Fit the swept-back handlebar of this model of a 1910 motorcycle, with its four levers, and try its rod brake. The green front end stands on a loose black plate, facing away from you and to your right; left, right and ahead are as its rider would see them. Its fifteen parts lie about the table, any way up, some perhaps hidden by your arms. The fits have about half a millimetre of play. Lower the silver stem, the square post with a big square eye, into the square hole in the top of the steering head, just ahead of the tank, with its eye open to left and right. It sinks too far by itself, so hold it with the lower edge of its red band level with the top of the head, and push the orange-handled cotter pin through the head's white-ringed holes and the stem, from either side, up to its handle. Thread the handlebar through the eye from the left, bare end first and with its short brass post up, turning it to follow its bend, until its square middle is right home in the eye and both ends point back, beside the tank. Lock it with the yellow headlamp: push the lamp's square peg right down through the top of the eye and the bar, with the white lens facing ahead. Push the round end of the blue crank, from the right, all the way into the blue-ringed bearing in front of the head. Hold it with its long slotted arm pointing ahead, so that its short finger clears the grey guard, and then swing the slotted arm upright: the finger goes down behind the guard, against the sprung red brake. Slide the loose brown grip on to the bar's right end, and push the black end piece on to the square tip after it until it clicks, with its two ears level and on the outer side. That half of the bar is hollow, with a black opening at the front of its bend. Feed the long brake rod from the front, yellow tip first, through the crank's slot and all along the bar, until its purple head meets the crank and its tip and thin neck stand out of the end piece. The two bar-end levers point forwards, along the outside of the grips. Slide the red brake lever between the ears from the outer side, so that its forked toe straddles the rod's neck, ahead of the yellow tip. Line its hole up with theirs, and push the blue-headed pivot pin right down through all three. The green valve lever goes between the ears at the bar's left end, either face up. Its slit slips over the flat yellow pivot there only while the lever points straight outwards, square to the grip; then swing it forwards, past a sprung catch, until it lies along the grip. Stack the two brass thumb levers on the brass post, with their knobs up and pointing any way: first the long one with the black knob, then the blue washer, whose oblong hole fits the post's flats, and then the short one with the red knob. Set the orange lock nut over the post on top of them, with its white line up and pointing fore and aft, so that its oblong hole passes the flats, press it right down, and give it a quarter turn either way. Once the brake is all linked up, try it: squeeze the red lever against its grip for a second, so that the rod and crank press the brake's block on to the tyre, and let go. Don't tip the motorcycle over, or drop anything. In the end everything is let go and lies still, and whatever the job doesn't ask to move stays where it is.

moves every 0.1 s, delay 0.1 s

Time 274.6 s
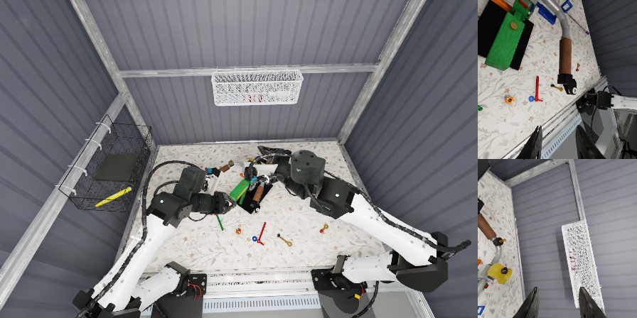C551 R513621352443517580516406531039 L493659326571564530571436469034

R499497500
R499496500
R500497500
R500498500
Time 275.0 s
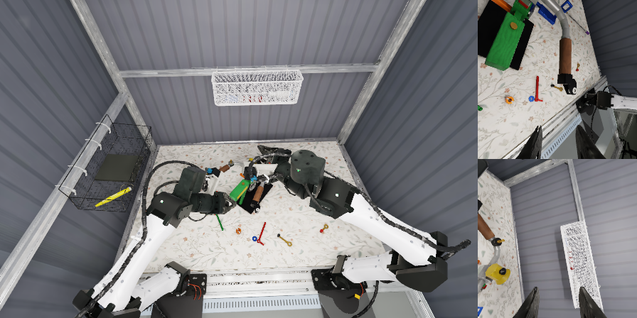C551 R512620352443516580517406531039 L493659326571564530571436469034

hold
hold
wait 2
R507509511498503496500
R514517522495507493500
